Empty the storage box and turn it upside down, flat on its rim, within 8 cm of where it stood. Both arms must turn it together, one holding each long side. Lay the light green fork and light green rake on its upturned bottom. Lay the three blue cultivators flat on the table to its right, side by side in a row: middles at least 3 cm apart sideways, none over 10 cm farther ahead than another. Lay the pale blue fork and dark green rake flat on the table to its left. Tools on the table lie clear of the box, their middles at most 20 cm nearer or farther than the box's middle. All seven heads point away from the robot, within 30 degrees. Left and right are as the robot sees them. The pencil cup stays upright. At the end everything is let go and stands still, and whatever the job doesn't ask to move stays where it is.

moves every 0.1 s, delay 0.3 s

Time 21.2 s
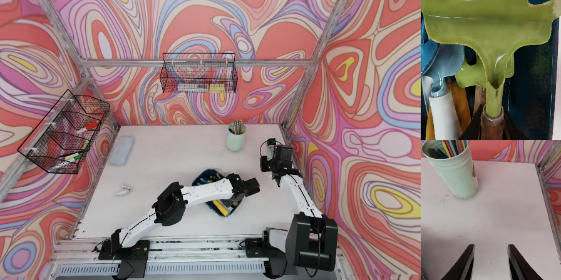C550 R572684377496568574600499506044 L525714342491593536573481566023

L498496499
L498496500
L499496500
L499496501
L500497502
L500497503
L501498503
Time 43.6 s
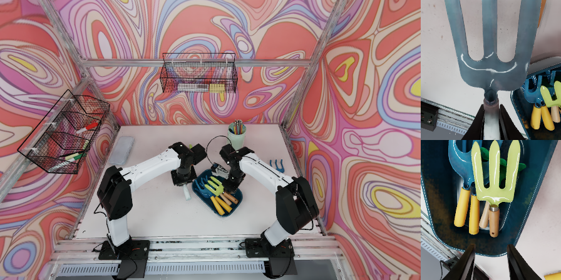C550 R527697342490599494558511581042 L472693347488599504594510534020

R496492508504502501500 L476507508498513494490
R497492508504502501500 L478507507498513494490
R497493507503501501500 L478509508498513494490
R498496504 L478511509499513493490
R499498501 L480511508499513493490
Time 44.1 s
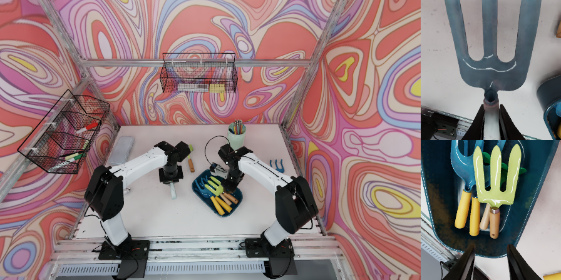C550 R526696343490599495557510581042 L455698351488599499597512522020

L484510508500512493490
L490508509500511493490
L495506508501510493490
L497505507501508493490
L499505505501507494490
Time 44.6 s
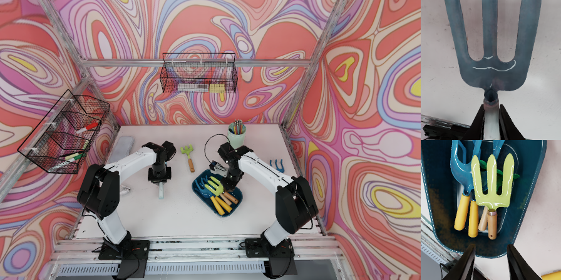C550 R525695345489599497558509581042 L442705353488599495599513512020

L504502503501505494490
L506501503501504494490
L506502503501503494490
L504503502500503495490
L503504502500503495490
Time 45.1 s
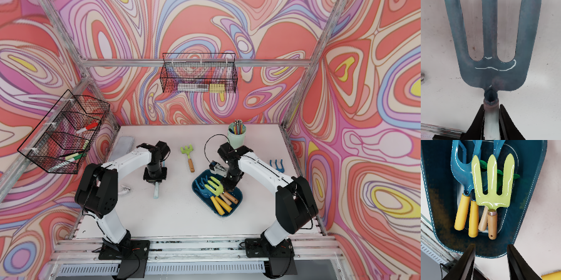C550 R525695344489599497558509581042 L437708355489599495599511505020

L503504502500503495490
L504504502500503495490
L507503501500502495490
L509502501500502495490
L510501500500501495490
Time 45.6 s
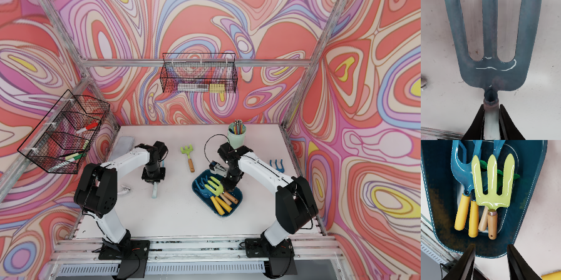C550 R525695344489599497558509581042 L434709356490599496599510503020

L510501500500501495490
L510501500499501495490
L509501500500501496490
L507500500
L504500500
